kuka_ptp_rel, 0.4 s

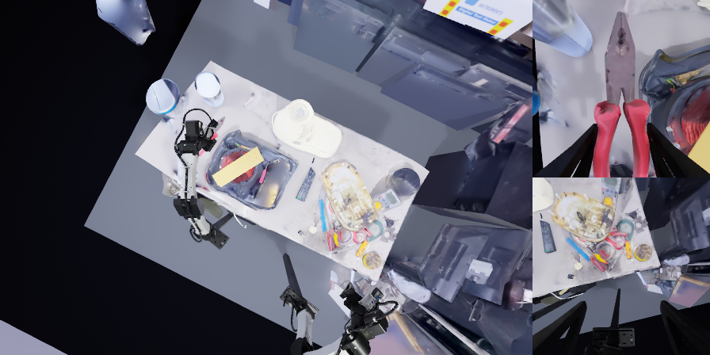R joints -14 77 99 -83 -6 -11, 278 -357 325, 50 -2 -87, -2 -100 1, 94. L joints 39 121 113 -61 10 38, 399 598 154, 38 8 -92, 1 -100 -9, 63. Camera 378 219 1416, 3 3 -100, 62 -78 0

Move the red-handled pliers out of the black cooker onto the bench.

L: PTP_REL {A1 3.24, A2 7.55, A3 4.33, A4 1.27, A5 1.05, A6 2.08}
L: GRIP(22.3)
